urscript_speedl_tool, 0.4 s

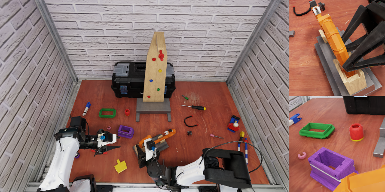R -6 774 308, -47 18 87, 88 17 44, 35. L -116 705 297, 88 44 18, 8 25 -97, 36. Camera 887, 1 78 63, 100 -1 0

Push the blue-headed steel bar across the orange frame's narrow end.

speedl(in_tool([-0.001, -0.001, -0.007, 0.00, 0.00, -0.01]), a=5) # right
rq_move(155) # right
speedl(in_tool([0.000, 0.000, 0.000, 0.00, 0.00, 0.00]), a=5) # left
rq_move(156) # left
